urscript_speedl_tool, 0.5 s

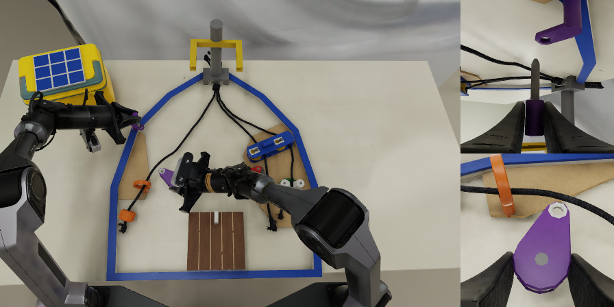R -102 804 291, -72 66 22, 30 1 95, 42. L -225 741 450, 71 59 39, -50 3 87, 13. Camera 857, 4 90 42, 100 -5 0

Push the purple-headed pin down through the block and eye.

speedl(in_tool([0.000, 0.000, 0.000, 0.00, 0.00, 0.00]), a=5) # right
rq_move(255) # right
speedl(in_tool([0.001, -0.001, 0.000, 0.00, 0.00, 0.00]), a=5) # left
rq_move(255) # left
